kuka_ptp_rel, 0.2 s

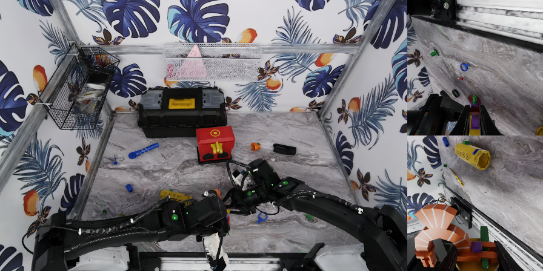R joints 40 77 44 -21 -43 52, 168 -13 145, -11 79 -60, -2 -60 -80, 40. L joints -72 69 49 -32 2 99, 96 -9 163, 16 -59 -79, -9 79 -61, 13. Camera -122 54 900, 63 1 -78, 1 -100 0

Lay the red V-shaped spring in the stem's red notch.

R: PTP_REL {A1 0.00, A2 -0.03, A3 0.08, A4 0.06, A5 -0.18, A6 0.04}
R: GRIP(0.0)
L: PTP_REL {A1 0.02, A2 -0.09, A3 0.02, A4 -0.08, A5 0.04, A6 0.02}
L: GRIP(0.0)
